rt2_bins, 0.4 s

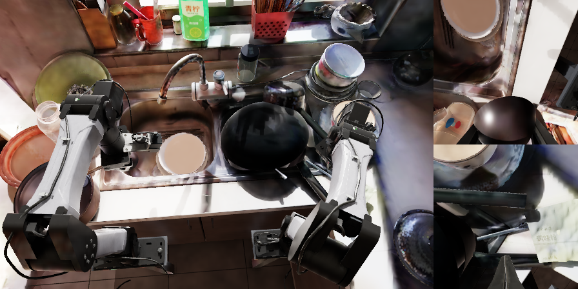R 206 -379 120, 20 -32 -93, -84 -54 0, 0. L 219 218 175, 3 2 -100, -99 -15 -4, 51. Camera -109 -16 859, 46 -3 -89, -6 -100 0

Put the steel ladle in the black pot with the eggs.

0 128 128 128 128 128 128 255 128 177 117 104 120 149 229
